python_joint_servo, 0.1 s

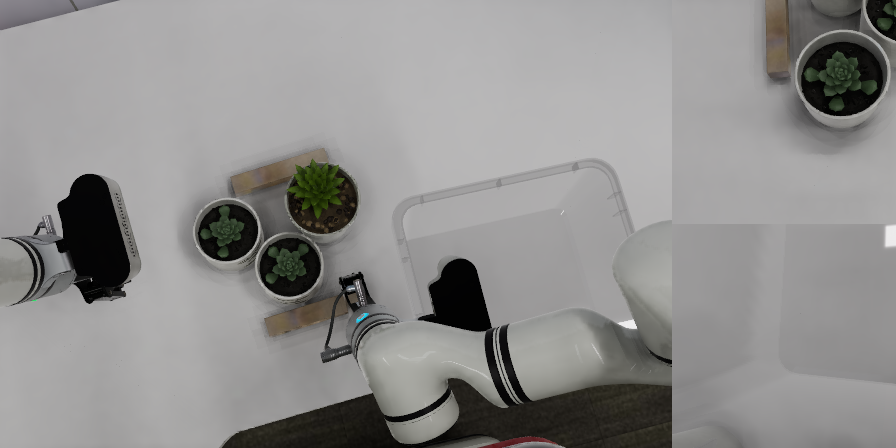R joints 51 122 -164 -68 20 63 187, 280 -29 24, 36 3 -93, -93 -7 -36, 34. L joints -38 -86 129 70 -64 -53 58, 386 223 96, 23 -20 -95, -97 -7 -22, 57. Camera 152 25 986, 23 -6 -97, -23 -97 0
right.servo_j([0.890, 2.130, -2.856, -1.180, 0.347, 1.107, 3.256])
right.gripper.move(0.034)
left.servo_j([-0.663, -1.498, 2.249, 1.227, -1.118, -0.929, 1.013])
left.gripper.move(0.057)

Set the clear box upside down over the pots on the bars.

right.servo_j([0.853, 2.123, -2.822, -1.231, 0.314, 1.159, 3.227])
right.gripper.move(0.037)
left.gripper.move(0.056)
